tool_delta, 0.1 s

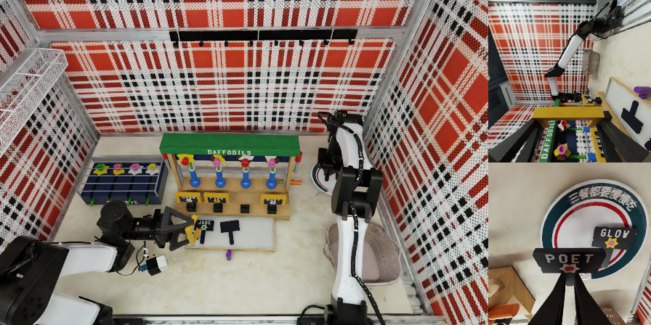R 293 807 623, 0 100 2, 98 1 -19, 13. L -143 676 336, 100 -1 -3, 1 100 -1, 77. Camera 877, -1 77 64, 100 1 0

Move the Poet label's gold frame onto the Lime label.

R500505517500498501487 L500500500500500500459
